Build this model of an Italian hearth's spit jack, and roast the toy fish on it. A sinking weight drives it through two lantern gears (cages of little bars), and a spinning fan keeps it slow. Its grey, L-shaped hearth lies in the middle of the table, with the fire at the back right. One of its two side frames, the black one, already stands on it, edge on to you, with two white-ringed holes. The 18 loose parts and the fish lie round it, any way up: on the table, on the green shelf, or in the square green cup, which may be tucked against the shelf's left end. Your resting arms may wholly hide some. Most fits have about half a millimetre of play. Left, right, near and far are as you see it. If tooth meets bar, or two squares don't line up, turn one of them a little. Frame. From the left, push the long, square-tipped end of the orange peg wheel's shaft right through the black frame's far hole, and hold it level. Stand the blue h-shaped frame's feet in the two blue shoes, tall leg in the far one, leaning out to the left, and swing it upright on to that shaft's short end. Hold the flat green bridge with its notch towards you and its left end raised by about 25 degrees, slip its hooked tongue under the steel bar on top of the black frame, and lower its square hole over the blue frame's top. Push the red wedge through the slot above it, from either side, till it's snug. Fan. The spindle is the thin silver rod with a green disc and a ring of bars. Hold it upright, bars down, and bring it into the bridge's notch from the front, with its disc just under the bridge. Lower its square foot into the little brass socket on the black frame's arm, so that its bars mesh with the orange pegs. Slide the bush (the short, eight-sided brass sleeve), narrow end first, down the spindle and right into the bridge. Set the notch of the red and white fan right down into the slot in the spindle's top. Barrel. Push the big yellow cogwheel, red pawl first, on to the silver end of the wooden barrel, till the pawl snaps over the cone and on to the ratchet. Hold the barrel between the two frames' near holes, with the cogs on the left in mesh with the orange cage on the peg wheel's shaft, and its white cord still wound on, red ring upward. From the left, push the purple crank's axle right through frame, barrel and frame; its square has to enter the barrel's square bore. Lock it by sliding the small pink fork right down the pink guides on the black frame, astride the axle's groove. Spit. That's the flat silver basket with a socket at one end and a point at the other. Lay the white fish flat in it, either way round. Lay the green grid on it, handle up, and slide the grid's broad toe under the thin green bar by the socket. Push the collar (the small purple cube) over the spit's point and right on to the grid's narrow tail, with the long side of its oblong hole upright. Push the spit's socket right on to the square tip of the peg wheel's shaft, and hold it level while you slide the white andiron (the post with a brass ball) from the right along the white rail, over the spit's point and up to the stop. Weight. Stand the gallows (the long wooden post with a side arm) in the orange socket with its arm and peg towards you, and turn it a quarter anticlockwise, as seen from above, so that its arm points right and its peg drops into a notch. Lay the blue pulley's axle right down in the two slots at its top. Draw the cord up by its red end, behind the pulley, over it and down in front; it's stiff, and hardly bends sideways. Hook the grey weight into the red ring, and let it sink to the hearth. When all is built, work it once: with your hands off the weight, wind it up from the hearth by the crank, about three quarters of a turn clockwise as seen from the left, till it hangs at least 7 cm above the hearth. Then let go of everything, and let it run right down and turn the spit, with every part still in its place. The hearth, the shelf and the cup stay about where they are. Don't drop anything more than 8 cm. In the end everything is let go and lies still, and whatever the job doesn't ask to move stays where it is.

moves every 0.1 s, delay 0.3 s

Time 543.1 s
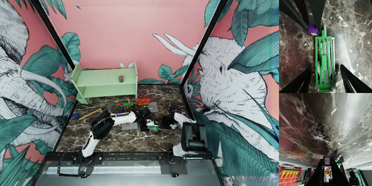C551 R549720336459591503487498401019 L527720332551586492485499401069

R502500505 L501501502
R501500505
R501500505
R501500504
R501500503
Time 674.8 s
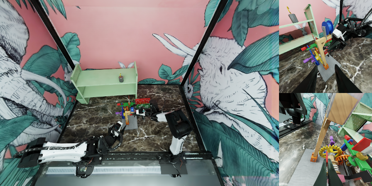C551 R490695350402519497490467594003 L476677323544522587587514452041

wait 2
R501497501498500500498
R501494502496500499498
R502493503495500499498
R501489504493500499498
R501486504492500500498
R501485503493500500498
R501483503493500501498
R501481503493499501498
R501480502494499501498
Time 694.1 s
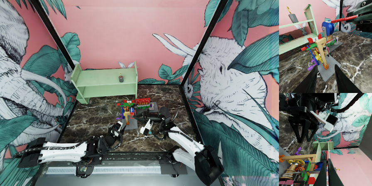C551 R494656327400501508500401511003 L476677323544522587587514452041

R501508502509501499498
R500509502509501499498
R500510502509501499498
R500511502509502499498
R501511501509502499498
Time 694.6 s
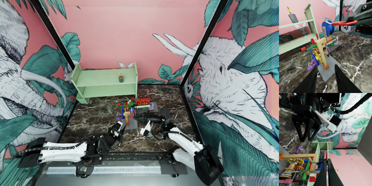C551 R494658327400501508500400504003 L476677323544522587587514452041

R501511501508502499498
R501512502508501499498
R501512502508501499498
R501512501507501499498
R501513501507501499498
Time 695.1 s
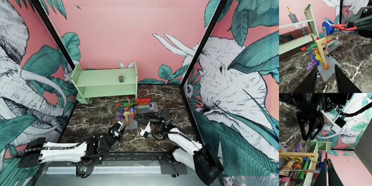C551 R494660326400500509500400494003 L476677323544522587587514452041

R501513501507501498498
R500514501507501498498
R501514501506501498498
R501515502505501499498
R501515502504501499498
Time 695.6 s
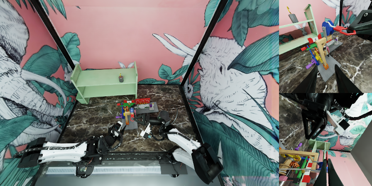C551 R494662326400499509500401485003 L476677323544522587587514452041

R501515503503501499498
R502515503503501498498
R502515503503502498498
R501515503502502498498
R501516503502502499498
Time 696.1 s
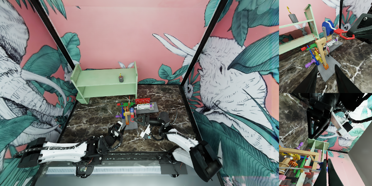C551 R494664326400498509500403477003 L476677323544522587587514452041

R501516504
R501516504501501498498
R502516504501502498498
R502516503
R502516503501502498498
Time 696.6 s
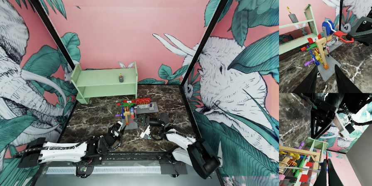C551 R494666326400496509501404473003 L476677323544522587587514452041

R502516504
R502517504501502498498
R502517504
R502517504501502498498
R502516504
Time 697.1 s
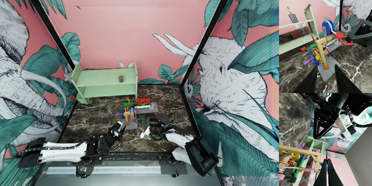C551 R494667326400496508502405469003 L476677323544522587587514452041

R502517504
R502516504499502498498
R502516505499502498498
R502515505499502498498
R502515505498502498498
